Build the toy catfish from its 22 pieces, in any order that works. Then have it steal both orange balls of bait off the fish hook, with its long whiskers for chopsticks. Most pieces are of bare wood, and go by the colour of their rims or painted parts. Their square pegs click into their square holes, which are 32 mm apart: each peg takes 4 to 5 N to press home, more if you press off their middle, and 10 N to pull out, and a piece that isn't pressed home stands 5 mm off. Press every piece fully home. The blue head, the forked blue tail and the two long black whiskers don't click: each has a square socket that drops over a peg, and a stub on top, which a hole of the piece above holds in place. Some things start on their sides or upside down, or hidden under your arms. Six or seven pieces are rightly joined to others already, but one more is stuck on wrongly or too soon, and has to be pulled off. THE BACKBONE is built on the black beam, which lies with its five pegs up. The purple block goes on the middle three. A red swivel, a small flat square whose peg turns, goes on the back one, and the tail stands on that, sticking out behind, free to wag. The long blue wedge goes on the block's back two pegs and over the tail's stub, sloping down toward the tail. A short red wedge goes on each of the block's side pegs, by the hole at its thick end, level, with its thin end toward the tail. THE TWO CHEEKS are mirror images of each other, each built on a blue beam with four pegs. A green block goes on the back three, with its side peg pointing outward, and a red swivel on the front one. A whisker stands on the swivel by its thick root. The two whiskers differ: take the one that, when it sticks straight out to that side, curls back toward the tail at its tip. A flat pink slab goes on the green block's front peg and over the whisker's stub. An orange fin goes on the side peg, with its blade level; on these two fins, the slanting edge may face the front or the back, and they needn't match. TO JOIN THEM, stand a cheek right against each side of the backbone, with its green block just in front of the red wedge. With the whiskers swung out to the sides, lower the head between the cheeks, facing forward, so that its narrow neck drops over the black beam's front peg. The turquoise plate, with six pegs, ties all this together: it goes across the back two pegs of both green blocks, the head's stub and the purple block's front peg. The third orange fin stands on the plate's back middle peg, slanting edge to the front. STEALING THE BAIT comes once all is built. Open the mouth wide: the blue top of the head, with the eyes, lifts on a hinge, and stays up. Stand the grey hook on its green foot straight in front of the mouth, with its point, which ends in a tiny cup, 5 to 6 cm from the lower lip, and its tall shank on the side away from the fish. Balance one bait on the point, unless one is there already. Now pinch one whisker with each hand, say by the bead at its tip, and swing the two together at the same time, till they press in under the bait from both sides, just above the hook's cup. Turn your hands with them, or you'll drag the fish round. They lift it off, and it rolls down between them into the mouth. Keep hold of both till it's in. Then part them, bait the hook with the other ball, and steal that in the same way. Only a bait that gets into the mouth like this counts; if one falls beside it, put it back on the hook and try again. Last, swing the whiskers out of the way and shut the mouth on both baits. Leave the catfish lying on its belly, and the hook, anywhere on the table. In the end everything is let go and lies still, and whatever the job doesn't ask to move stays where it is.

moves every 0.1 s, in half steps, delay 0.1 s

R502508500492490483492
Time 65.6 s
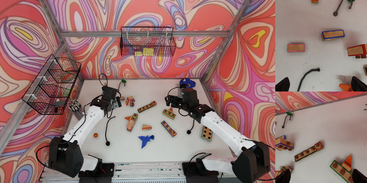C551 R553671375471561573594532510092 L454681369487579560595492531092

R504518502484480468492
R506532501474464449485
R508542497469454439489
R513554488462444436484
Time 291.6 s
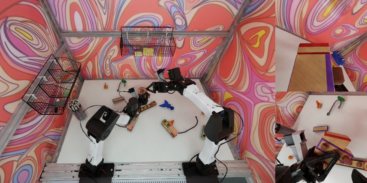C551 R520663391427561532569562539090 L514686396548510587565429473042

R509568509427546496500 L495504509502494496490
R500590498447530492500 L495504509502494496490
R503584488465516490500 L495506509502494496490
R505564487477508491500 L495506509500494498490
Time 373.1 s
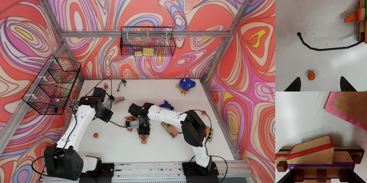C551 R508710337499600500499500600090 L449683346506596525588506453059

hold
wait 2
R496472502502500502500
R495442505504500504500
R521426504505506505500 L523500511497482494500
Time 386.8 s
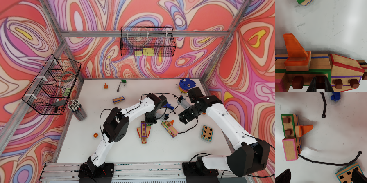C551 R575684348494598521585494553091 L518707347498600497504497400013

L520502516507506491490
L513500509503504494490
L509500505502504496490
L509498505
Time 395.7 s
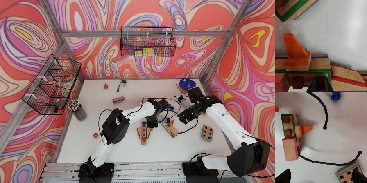C551 R575684348494598521585494553091 L521710344502600499500499400020

L496494504502498500513
L495494507
L495494507
L493494509
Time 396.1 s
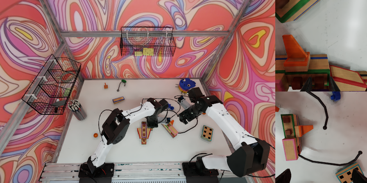C551 R575684348494598521585494553091 L521710343502600498500498400026

L495462511506498499500
L497430512508498497500
L463412510510488497500
L426408507509478495500
R482500504496524500492 L371418501509462495500
R467500508492546503492 L334430511511446493500
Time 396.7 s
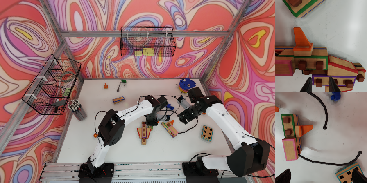C551 R575684348494598521586494551088 L515699343506600502507501400026

R447508508490572503483 L321442517515434490500
R435514512488590503487 L329446522519430488500
R432520508490606503481 L339450521519428488500
R435520510494614501488 L344452522519426490500
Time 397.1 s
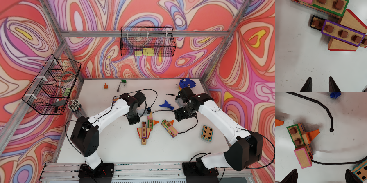C551 R564686349499599516598498519066 L486690343510599509542504409026

R439520509500620498482 L367462518515438492500
R439520511505620495488 L391470511512450497500
R441520511511622493482 L436490507506472501500
R443520511513622490488 L468508506500486504500
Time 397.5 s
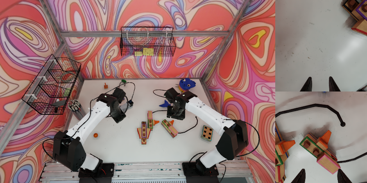C551 R553690350507599513594498467043 L468685345511598518566507425026

R449522510517616492484 L484512502498494504500
R457526509521610489490 L486510504498496504500
R485542506517580490494 L486508504500496504500
R505558507511552489500 L489506505500496504500
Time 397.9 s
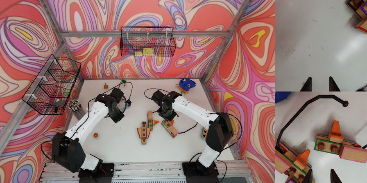C551 R544695351516598513564500423027 L468685345510598517567506426026

R515546506507528491500 L489506505500496504500
R511532507505514491500 L489506505500496504500
R505516509505506493500 L489506505
R507512507503504492500 L489506505
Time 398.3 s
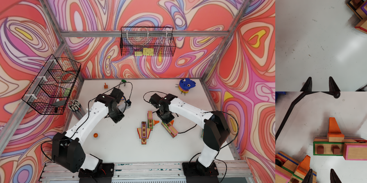C551 R545698351517598514558501418027 L468686345510598517567506426026

R509512505501502492500 L489506505
R510512503501502490500 L489506505
R510512503501500490500 L489506505
R510512503501500490500 L489504505
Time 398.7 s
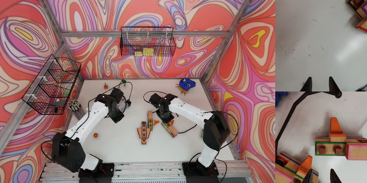C551 R545698352517597514557502418027 L467686345510598517568506427026

R510512503499500490500 L493502505
R510512501499500490500 L496500502
R510512501499500490500
R510512501499500490500
R510512501499500490500
R515528504499500490500
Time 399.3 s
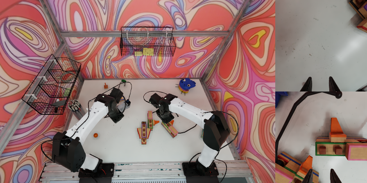C551 R545699352518597515557502418027 L467686345509598517568506427026

R515538506499500492500
R513538507499502494500
R509532511
R507526511
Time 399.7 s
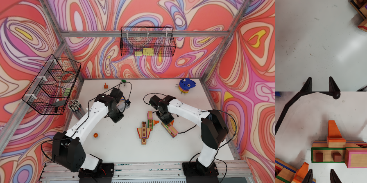C551 R546704352521597513556499417027 L467686345509598517568507427026

R507524509
R509524509
R507518509
R507518507
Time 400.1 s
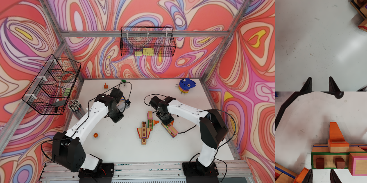C551 R547707353520597513556500417027 L467686345509598517568507427026

R507520507
R507520505
R507516505
R507510505
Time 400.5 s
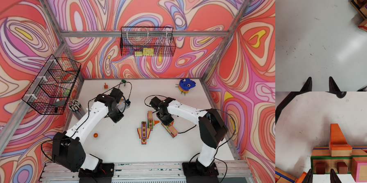C551 R547709353520597514555500417027 L467686345509598517568507427026

R505506505
R506506503
R506506501
R506506501
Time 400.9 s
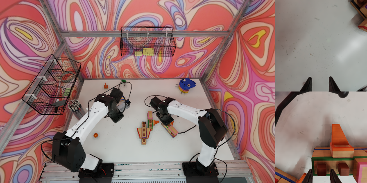C551 R547709353520597514555501417027 L467686345509598517568507427026

R506506501500496496500
R506506501
R506506501500496496500
R506504501
R506504501
R506504501
R506504501
R504504502
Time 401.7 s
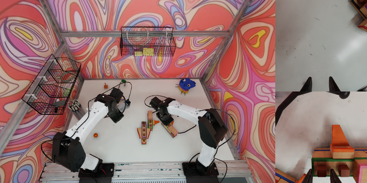C551 R548709353521597514556500417027 L467686345509598517568507427026

R504504502
R504504502
R504504502
R504504500
R504502502
R504502500
R504502500
R504502500
R504502500
hold
R504502500500498498473
R502502500500498498473
R502502500500500498488
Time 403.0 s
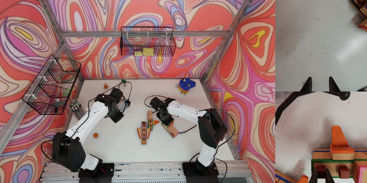C551 R548709353521597515557500418013 L467686345509598517568507427026

R502502500500500498488
R502502500500500498488
R498466504502500502490 L478488501504486498500
R497430506506500503490 L456476499507470495500
R496392504504498504490 L431468498509454493500
R498364502504498504490 L417464498511442491500
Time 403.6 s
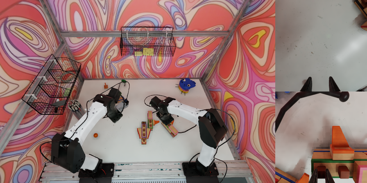C551 R547705355520597515557501418013 L462685345508598521576507435026

R495362493498484502490 L423472495507448493500
R492374483492468499490 L435482494504458496500
R485408474485454496490 L463496496498476498500
R478436470481444496490 L482506500496488498500
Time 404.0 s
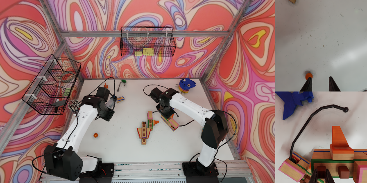C551 R544686357517597519566503425013 L452681346505596526589507456026

R470462469480438498490 L494506499496494498500
R460476470480434500490 L494506499
R455482475482432502490 L494506499
R451480480485432506490 L494506499
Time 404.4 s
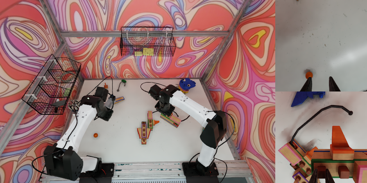C551 R541684355515598516583496444013 L451681346505596526590507457026

R448480482487432508490 L496504498
R448482484489432507490 L496504498
R446484484489432507490 L496504498
R444484486491430509490 L496504498
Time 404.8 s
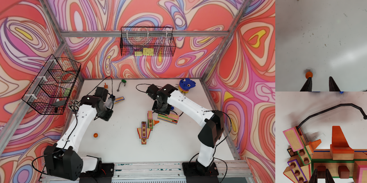C551 R535683354510599514596495473013 L451681346505597526590507457026

R442484487493430511490 L496504498
R442484487493430511490 L496504498
R438482489495432513490 L496504498
R437482491498432514490 L496504498
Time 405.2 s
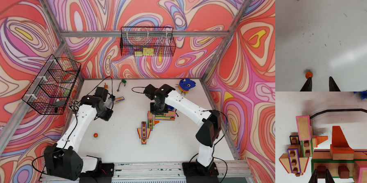C551 R529683353505599512600495504013 L451682346505597525590507457026

R439484491498432514490 L496502498
R437482491498430514490
R435482492500430516490
R434482490500430516490
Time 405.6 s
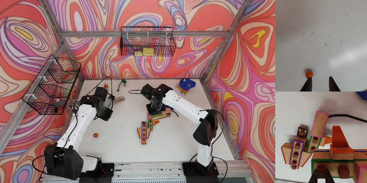C551 R523684353499600510594497534013 L450682346505597525590506458026

R434482490502430516490
R433480492502430518490
R432482490504430518490
R432482490504430520490
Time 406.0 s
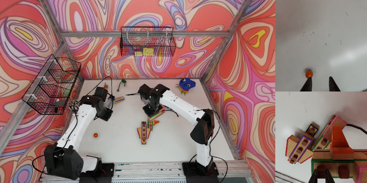C551 R518684352495600507579500561013 L450682346505597524590506458026

R430482490504430520490
R429482492507430521490
R427484492507430521490
R426486490507430523490
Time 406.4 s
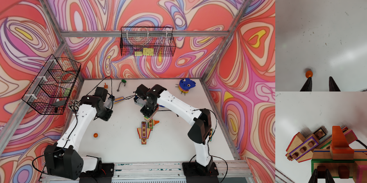C551 R512685351490599505556501583013 L450682346505597524590506458026

R426490490509430523490
R426496490509430523490
R428520488509430523490
R430546486507430523490
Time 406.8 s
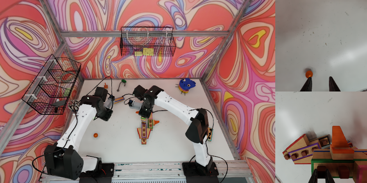C551 R506688351485599504528501596013 L450682346505597524590506458026

R438572485505444522490
R444584488504458520490
R447572496505474522490
R500500500500500500490 L500500500
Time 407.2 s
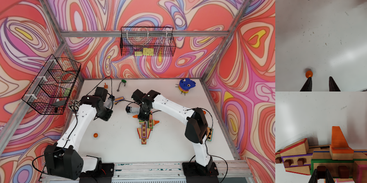C551 R505695350483598502512500599013 L450682346505597524590506458026

R500500500500500500490
R502502500495504495490
R500502496
R498502496
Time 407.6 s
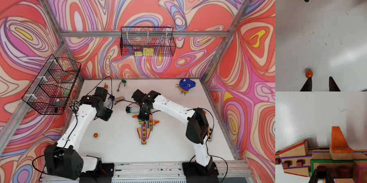C551 R504695350482598503511499599013 L450682346505597524591506458026

R498502496
R498502496
R498502496
R498502496
R498502496
R498502496
R500502496
R500502496
R500502496
R498502496
R498502496
R498502496
R500502496
R500502496
R475522491499490508490
R452542485498480516490
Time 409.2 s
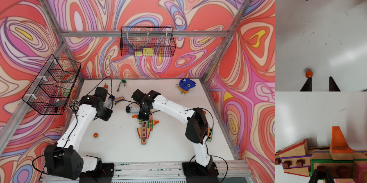C551 R504695350482598503511499599013 L450682345505597524591506458026

R456562485498480516490
R458584487498482514490
R458584487495484513490
R456584489493486509490
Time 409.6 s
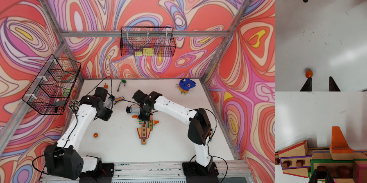C551 R503695350476597505508497600013 L450682345505597524591506458026

R458584489493488507490
R470586487492488499490
R503580488491492489490
R505534491495494495490
